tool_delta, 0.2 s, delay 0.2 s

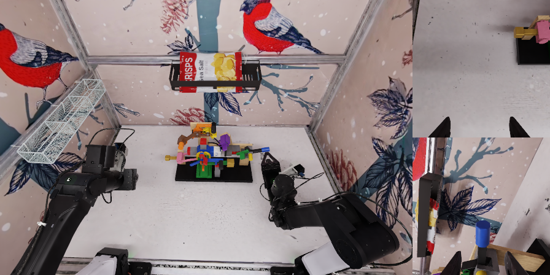R 237 632 493, 4 0 100, 28 96 -1, 43. L -289 587 379, 1 80 60, 100 0 -2, 59. Camera 802, -1 72 70, 100 2 0

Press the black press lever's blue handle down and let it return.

R498499514501499501501 L501500498500500501501
